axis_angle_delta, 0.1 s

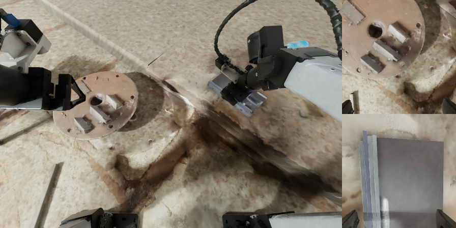R 423 -193 141, 48 1 -88, 61 -72 33, 86. L 268 271 297, 45 -2 -89, -2 -100 1, 93. Camera 93 26 538, 49 1 -87, 1 -100 -1

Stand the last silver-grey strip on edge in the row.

right position: -2.6 0.7 2.6; rotation: 0.03 1.00 -0.02 2.7; gripper: 8.6
left position: 0.0 0.0 0.0
